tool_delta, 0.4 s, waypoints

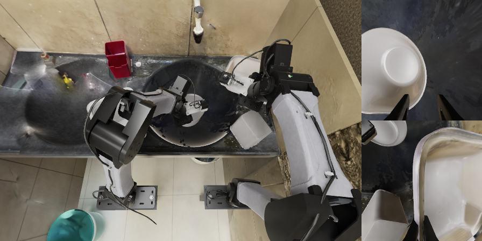R 235 519 327, 6 88 47, 41 -45 79, 6. L 43 719 328, 38 92 13, 23 4 -97, 39. Camera 701, 2 92 40, 100 -2 0

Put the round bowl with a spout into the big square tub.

R500500500500500500494 L505496503503501504501
